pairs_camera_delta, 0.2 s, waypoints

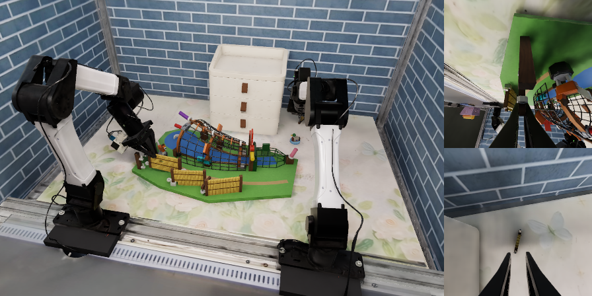R 321 -144 1226, 26 16 95, 93 22 -30, 23. L -218 16 970, 48 77 43, 26 -59 77, 8. Camera 704, 0 -79 -62

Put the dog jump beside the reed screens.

R: position x=+0 y=+0 z=+0 rotation rx=+0.0 ry=-0.1 rz=+0.0 grip=-1 | L: position x=-8 y=-3 z=+0 rotation rx=-0.6 ry=+1.6 rz=-1.3 grip=-8
